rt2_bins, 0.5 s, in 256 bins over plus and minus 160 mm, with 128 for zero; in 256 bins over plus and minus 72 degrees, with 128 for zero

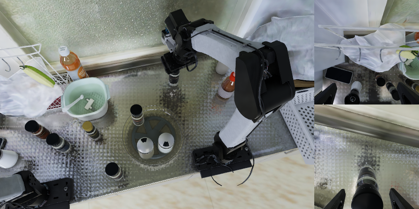R 342 -221 96, 27 7 -96, 25 -97 0, 69. L 280 361 299, 46 1 -89, 0 -100 -1, 95. Camera -107 -55 742, 43 -9 -90, -21 -98 0

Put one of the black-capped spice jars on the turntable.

0 127 127 132 128 129 128 255 128 128 128 128 128 128 0
